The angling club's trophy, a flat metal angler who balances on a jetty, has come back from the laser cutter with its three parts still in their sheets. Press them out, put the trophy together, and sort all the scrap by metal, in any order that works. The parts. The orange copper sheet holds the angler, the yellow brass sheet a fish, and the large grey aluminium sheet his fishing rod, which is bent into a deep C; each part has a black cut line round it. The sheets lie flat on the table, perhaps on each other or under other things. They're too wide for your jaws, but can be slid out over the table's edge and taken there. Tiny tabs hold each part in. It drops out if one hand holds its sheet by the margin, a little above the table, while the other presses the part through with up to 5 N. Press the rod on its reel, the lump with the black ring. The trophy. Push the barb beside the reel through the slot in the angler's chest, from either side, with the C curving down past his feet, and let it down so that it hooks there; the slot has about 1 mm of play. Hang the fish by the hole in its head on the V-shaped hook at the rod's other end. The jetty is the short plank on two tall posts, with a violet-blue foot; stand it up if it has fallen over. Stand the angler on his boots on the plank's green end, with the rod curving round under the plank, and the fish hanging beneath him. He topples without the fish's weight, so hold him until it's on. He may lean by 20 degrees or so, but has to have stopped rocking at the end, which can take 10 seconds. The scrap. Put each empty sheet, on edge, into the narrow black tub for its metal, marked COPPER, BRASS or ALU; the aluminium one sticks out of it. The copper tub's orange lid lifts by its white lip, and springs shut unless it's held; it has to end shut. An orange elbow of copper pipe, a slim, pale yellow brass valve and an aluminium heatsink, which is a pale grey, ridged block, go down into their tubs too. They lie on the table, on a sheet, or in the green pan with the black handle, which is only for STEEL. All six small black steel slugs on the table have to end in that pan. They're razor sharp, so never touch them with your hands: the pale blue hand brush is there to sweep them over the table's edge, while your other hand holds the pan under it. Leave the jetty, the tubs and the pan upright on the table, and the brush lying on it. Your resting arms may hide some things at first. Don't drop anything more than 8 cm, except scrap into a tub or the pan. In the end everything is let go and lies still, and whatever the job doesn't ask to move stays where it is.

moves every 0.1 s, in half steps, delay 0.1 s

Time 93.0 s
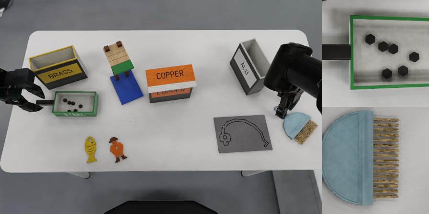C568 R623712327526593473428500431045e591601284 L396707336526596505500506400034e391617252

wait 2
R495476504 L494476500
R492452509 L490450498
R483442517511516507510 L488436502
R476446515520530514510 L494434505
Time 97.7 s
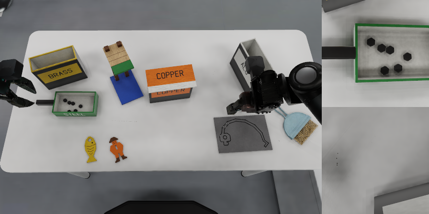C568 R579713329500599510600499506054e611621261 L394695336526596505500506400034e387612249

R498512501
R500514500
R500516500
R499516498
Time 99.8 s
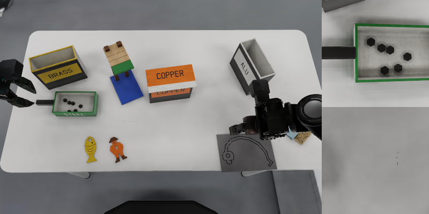C568 R580715311499599512600500506055e622620245 L394695336526596505500506400034e387612249

R500500500500500500500
R500500500500500500500
R498496504
R501500483
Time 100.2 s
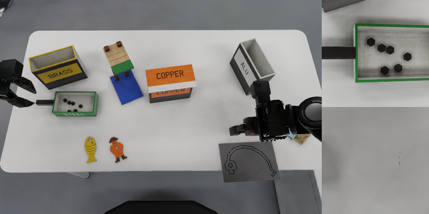C568 R580715309499599513600500505055e623620244 L394695336526596505500506400034e387612249

R496498498
hold
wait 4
R500474500
R498448501
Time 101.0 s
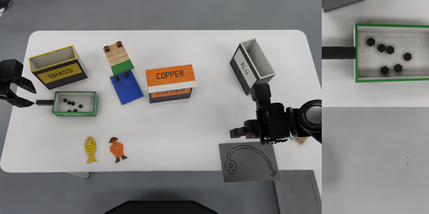C568 R580714308499599513600500505055e625619241 L394695336526596505500506400034e387612249

R481458490532496494477
R461480473559492489477
R443500414560482491483
R454506411556482492494
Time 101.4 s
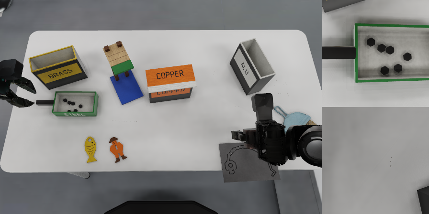C568 R577706308505590543599491506036e631613231 L394695336526596505500506400034e387612249

R463510419531486497500
R477510420527482495500
R493498451528484492500
R490512417525480489500
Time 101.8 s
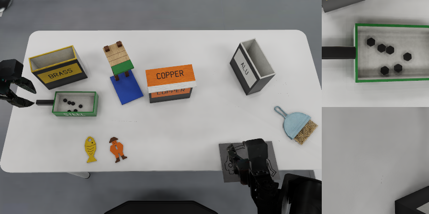C568 R572705296502572570598483514033e634609219 L394695336526596505500506400034e387612249

R492496450528484492500
R498514418524478482500
R498492420544466468500
R501514399540466458500
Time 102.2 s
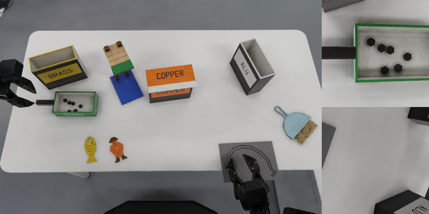C568 R570702285496550586591466524033e633611213 L394695336526596505500506400034e387612249

R505516412541468452500
R506522430537474445500e473546452
R509528443536480441500e467550449
R512530461535488439500
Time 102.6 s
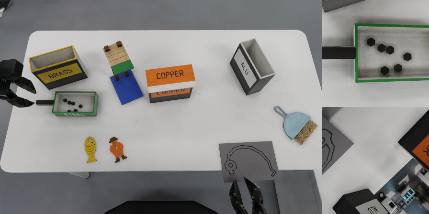C568 R570704269489524597565428525033e629619205 L394695336526596505500506400034e387612249

R514536473531492435500
R510534481527496436500
R511534488524500435500
R508526494517502449500e447544456
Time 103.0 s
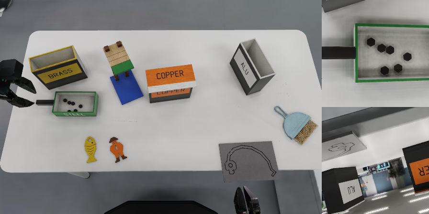C568 R573710264491506599521403507033e620630197 L394695336526596505500506400034e387612249

R504518499512502464500e455530456
R512512495506504482500
R507506499
hold
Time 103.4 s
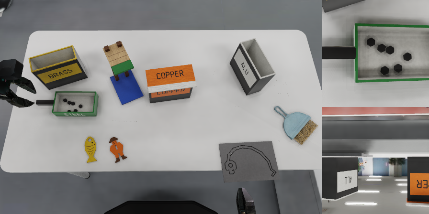C568 R574713263493500600500400500033e613636192 L394695336526596505500506400034e387612249

hold
hold
R497500515
R496500529
R497498539
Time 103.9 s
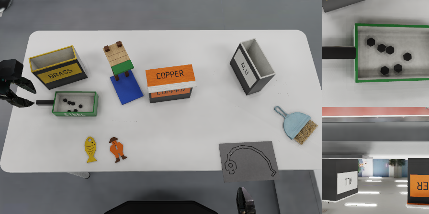C568 R574713265493501600500400501033e613636192 L394695336526596505500506400034e387612249

R498498541e493506498
R497496537e492506494
R500498528
R499498517500502500467
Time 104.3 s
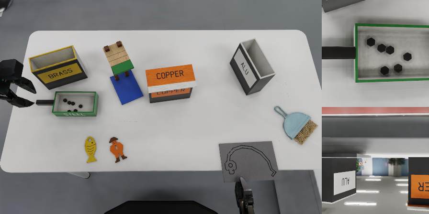C568 R574713272493500600500400500033e612637192 L394695336526596505500506400034e387612249

R498498510500502500467
R498498504500500500478
hold
R497498503
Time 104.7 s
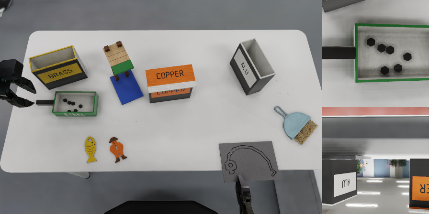C568 R574713273494501600500400501004e612637193 L394695336526596505500506400034e387612249

R497498503
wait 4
R500478500 L523502496499502498466
R500458500 L549504493496504495466
R495448510500498500497 L589506485494508490475
R491448521498496501497 L615510479491510486494
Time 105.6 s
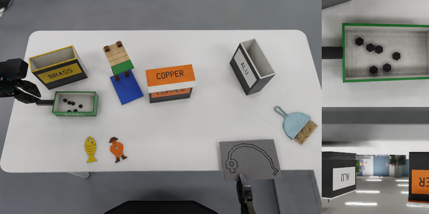C568 R573708274493501600499400501004e615635193 L401695335529596504499504400003e387613249

R474466556496484501497 L630510474491512486500
R460486586492476499497 L631508473493510488500
R466486578494480500497 L632506470493510488500
R474484556497484500497 L632506470493510488500
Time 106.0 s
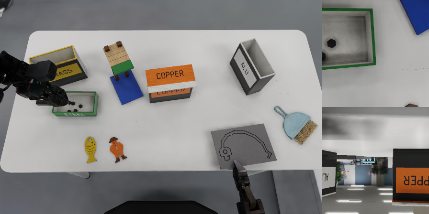C568 R568703286482506598499400506004e621630199 L427696331538593497493499400000e389616250

R487494524497492500497 L630506469495508488500e525536508
R496494508e499500496 L632504467495508488500e529540507
Re497502490 L631502466495508488500
L629500467497508490500
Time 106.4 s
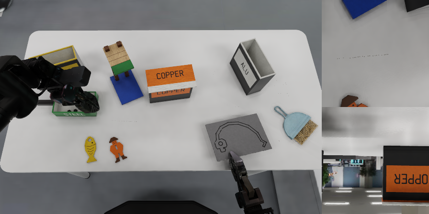C568 R565702291476507597498400507004e622629202 L454696325545589491487496401000e394622252

L627502464497506490500
L627502461497506490500
L627500461497504490500
L628498460497504490500
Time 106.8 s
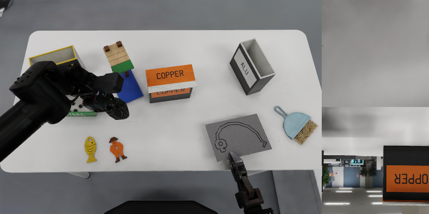C568 R565702291477507597498400507004e622629202 L480696319551585488484495401000e402629256

L627498458498504491500
L625496460498504491500
L627494458498502491500
L624494458499502493500
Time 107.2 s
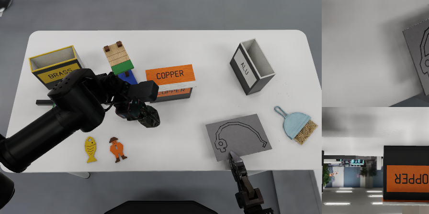C568 R565702291477507597498400507004e622629202 L507694312556582486482495402000e413635260

L624494455501502492500
L624492458502500493500e578536502
L620492456502498493500
L620490453502498493500
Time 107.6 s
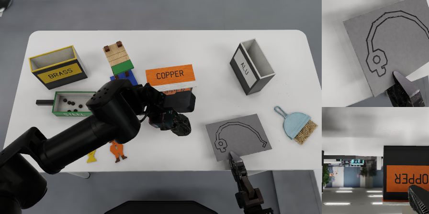C568 R565702291477507597498400507004e622629202 L532692305560579487482498402000e428642262

L587494463502500496500
L563496473502500496500
L526504491
L508506491
